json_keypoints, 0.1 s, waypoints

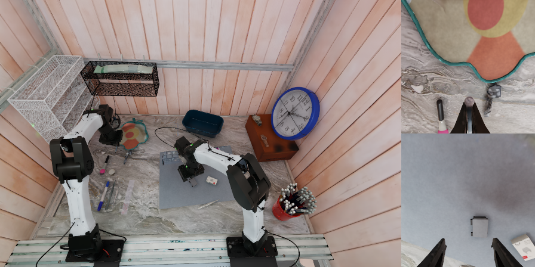R 287 -51 60, 4 12 -99, 47 -88 -8, 58. L 474 336 64, 12 -4 -99, 2 -100 4, 6. Camera -105 -59 853, 64 -5 -77, -3 -100 4
{"right": {"points": [282.7, -65.3, 179.0, 269.0, -17.1, 63.2, 305.4, -85.8, 56.6]}, "left": {"points": [460.4, 340.4, 183.4, 474.6, 322.9, 64.8, 474.2, 348.8, 63.8]}}

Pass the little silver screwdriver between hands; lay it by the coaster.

{"right": {"points": [273.1, -70.3, 173.8, 251.7, -39.2, 53.4, 290.4, -107.2, 54.4]}, "left": {"points": [450.5, 346.5, 144.1, 447.0, 337.2, 24.1, 447.1, 357.2, 24.2]}}
